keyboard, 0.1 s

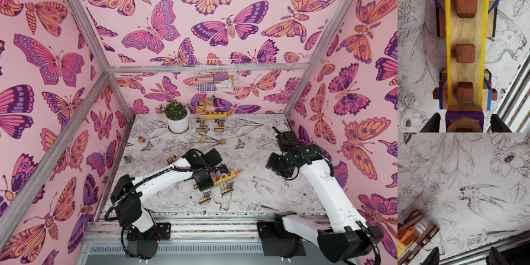R 323 701 338, -5 97 26, 86 17 -47, 48. L 20 769 300, 18 98 7, 36 1 -93, 48. Camera 908, -1 79 62, 100 2 0

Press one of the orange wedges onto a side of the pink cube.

-
